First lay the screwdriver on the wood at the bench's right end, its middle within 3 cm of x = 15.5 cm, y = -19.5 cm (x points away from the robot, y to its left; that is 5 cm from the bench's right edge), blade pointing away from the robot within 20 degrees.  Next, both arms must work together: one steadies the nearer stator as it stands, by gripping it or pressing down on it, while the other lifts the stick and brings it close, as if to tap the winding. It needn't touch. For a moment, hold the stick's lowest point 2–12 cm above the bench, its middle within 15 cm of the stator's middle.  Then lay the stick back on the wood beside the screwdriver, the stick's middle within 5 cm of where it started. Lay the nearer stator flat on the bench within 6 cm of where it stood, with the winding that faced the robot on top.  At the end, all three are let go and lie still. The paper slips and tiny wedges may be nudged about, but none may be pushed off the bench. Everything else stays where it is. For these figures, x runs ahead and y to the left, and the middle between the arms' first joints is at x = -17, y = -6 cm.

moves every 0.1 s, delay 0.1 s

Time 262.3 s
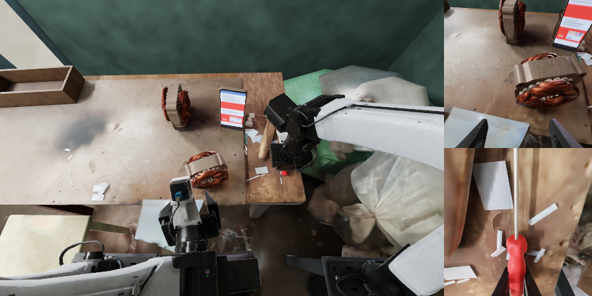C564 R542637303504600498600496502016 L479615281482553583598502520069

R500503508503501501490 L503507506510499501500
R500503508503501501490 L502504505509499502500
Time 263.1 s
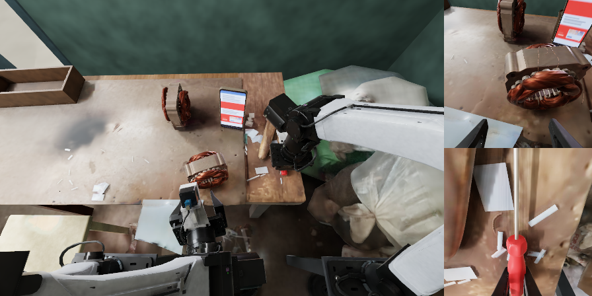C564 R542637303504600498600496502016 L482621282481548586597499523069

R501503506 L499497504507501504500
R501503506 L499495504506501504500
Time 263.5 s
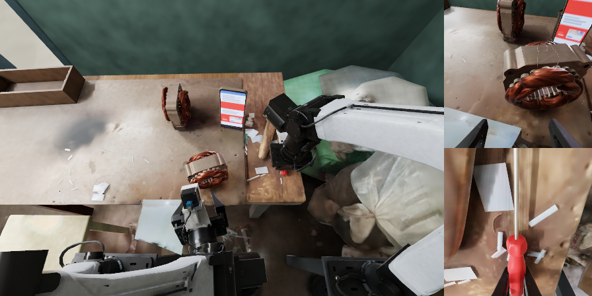C564 R542637303504600498600496502016 L482622282480546586597498523069

R501502506 L498493503505501504500
R502502505 L498493503505502504500
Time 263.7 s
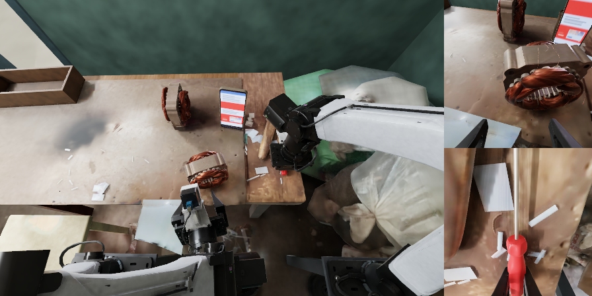C564 R542637303504600498600496502016 L482622282480546586597498523069

R502502505 L498492503505502505500
R502502505 L498492503505502505500
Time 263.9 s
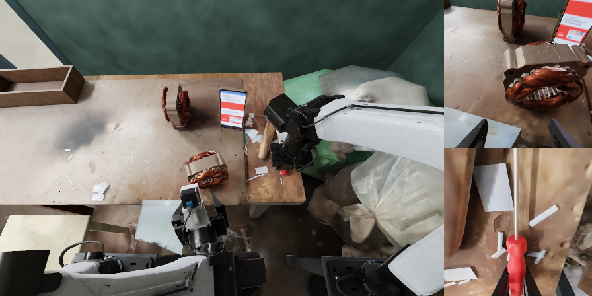C564 R542637303504600498600496502016 L482622282480546586597498523069

R502502505 L497492503505502505500
R502502505 L497492503505502505500
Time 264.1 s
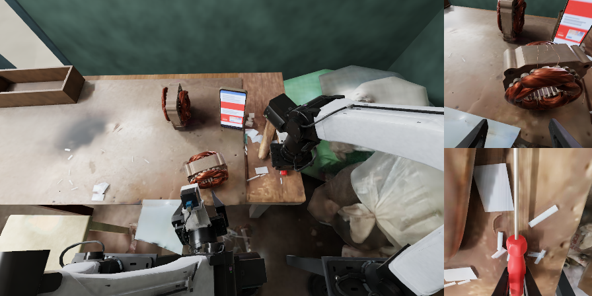C564 R542637303504600498600496502016 L482622282480546586597497523069

R502502505 L497492503505501505500
R502502504 L497492503505501505500
R502502504 L497492503505502505500
R502502503 L497492503505502505500
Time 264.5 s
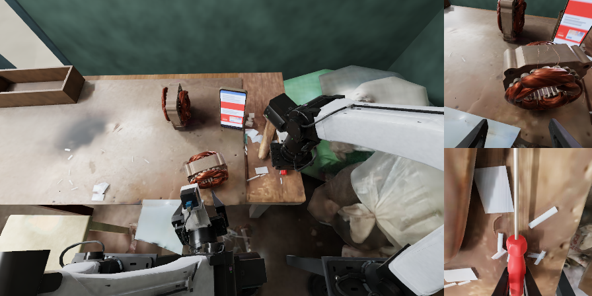C564 R542637303504600498600496502016 L482622282480546586597497524069

R502502503 L497492503505502505500
R502502503 L497492503505502505500
R502502503 L497492503505502505500
R502502503 L497492503505502505500
R502502503 L497492503505502505500
R501502503 L497492503505502505500
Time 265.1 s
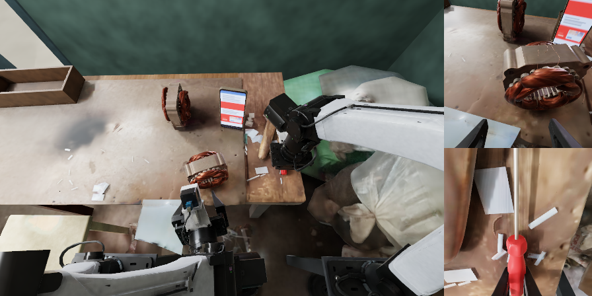C564 R542637303504600499600496502016 L482622282481546587597497523069

R502502503 L497494502504501505500
R502502503 L497495502503501505500
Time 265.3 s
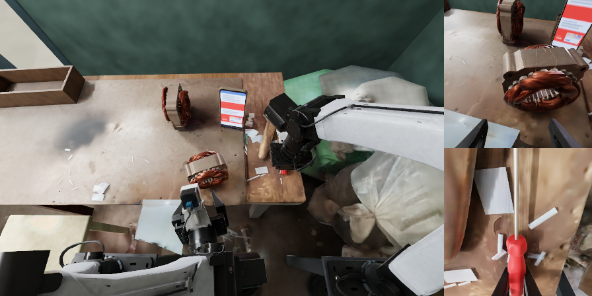C564 R542637303504600499600496502016 L482621283481544588597498522069

R502502503 L497498501502500504500
R502502503 L499498501
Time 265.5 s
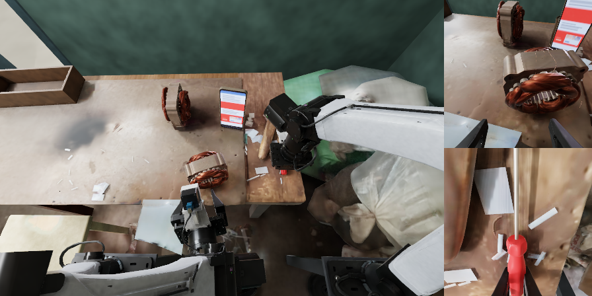C564 R542637303504600499600496502016 L482620283480542588598499522069

R502502503
R502502503
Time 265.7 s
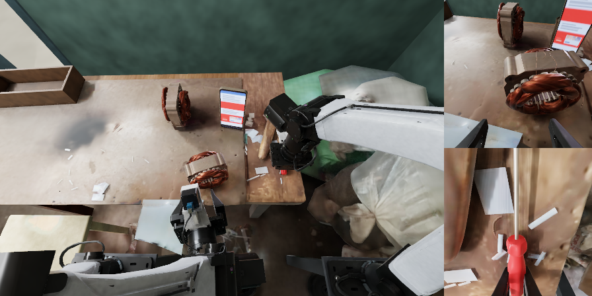C564 R542637303504600499600496502016 L481621283480542589598500522069

R502502503
R502502503
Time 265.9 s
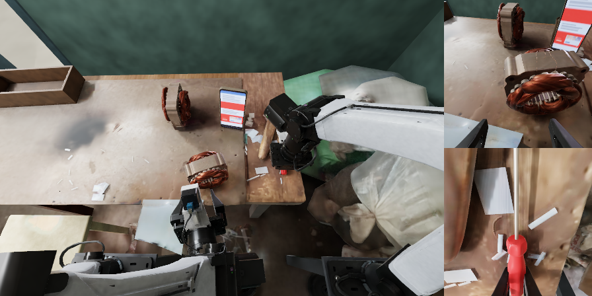C564 R542637303504600499600496502016 L481620283480542589598501522069

R502502502
R502502503
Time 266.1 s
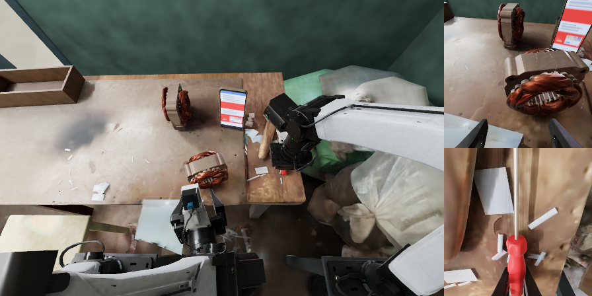C564 R542637303504600499600496502016 L482620283479541589598501522069

R502502503
R502502503
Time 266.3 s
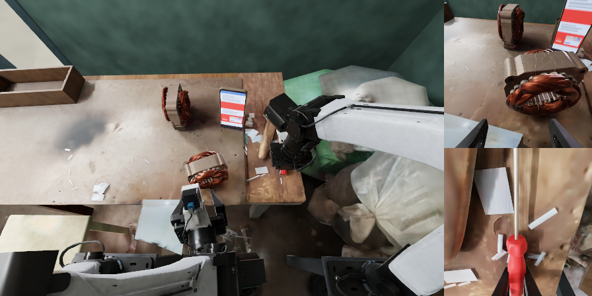C564 R542637303504600499600496502016 L482620283479541589597501522069

R502502503
R502501503501500500514
